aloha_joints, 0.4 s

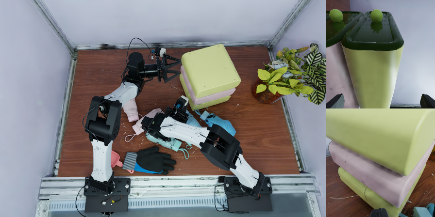R joints 61 132 100 -79 77 111, 336 -44 136, 80 -56 -21, -57 -82 1, 0. L joints -18 131 89 39 67 -89, 479 -9 204, 10 -100 -1, 2 -1 100, 84. Camera 15 45 927, 35 1 -93, -1 -100 -2
[-0.314, 2.278, 1.547, 0.687, 1.161, -1.555, 0.96, 1.057, 2.296, 1.743, -1.387, 1.347, 1.946, 0.00]

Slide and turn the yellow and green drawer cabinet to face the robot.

[-0.336, 2.339, 1.626, 0.669, 1.137, -1.552, 0.95, 1.015, 2.248, 1.655, -1.158, 1.355, 1.757, 0.00]
